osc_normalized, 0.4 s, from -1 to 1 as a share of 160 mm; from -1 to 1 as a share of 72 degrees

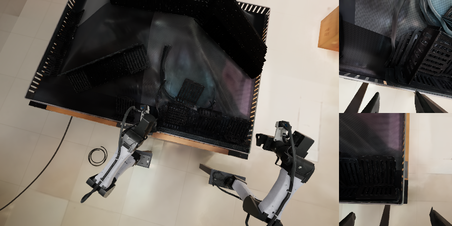R 281 -351 315, 47 2 -88, 3 -100 -1, 92. L 234 237 225, 52 -9 -85, 26 -93 26, 43. Camera 116 105 1134, 20 5 -98, 24 -97 0

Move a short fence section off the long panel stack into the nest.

[0.000, 0.000, 0.000, 0.000, 0.000, 0.000, -1.00, 0.164, -0.275, -0.100, 0.079, 0.009, -0.161, 0.04]
